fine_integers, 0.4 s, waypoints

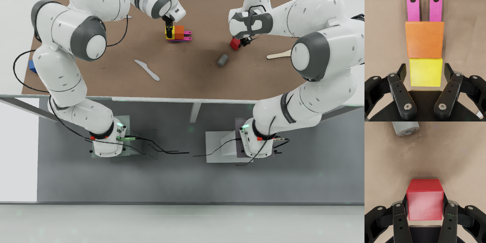R 458 -292 35, -1 0 -100, 79 61 -1, 51. L 508 76 51, 0 0 -100, -100 0 0, 70. Camera -216 12 1028, 22 -1 -97, 1 -100 1
45807,-29221,3459,-13871,-28150,99,5073,50808,7553,5129,-22197,22171,-19,7020

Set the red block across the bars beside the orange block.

45791,-29222,3423,-13798,-28182,102,1051,50519,7561,5266,-22169,22213,-31,7000
